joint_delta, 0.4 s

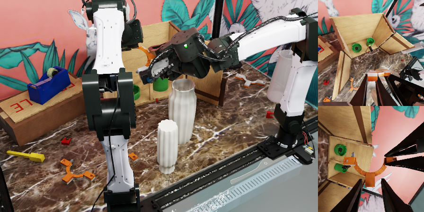R joints 71 91 75 -10 58 -77, 279 43 302, 96 16 -22, 19 21 96, 43. L joints -25 87 105 -66 17 -4, 319 97 334, 44 -54 -71, -54 -80 28, 18. Camera -474 480 797, 67 -40 -62, -51 -86 0

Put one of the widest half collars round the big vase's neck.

R490502494518487489501 L500500500500500500486
